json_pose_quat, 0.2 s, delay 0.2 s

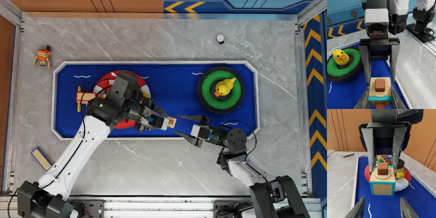R 322 -65 129, 29 96 -3, 95 -29 10, 49. L 330 -25 164, -24 -88 -42, -94 31 -12, 31. Camera 301 -10 860, 10 -1 -100, 1 -100 1
{"right": {"position": [0.322, -0.065, 0.129], "rotation": [0.386, -0.557, -0.455, -0.578], "gripper": 0.049}, "left": {"position": [0.330, -0.025, 0.164], "rotation": [0.406, 0.466, -0.700, 0.357], "gripper": 0.031}}

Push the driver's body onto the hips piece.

{"right": {"position": [0.323, -0.057, 0.136], "rotation": [0.373, -0.569, -0.460, -0.571]}, "left": {"position": [0.330, -0.025, 0.165], "rotation": [0.408, 0.466, -0.699, 0.357], "gripper": 0.000}}
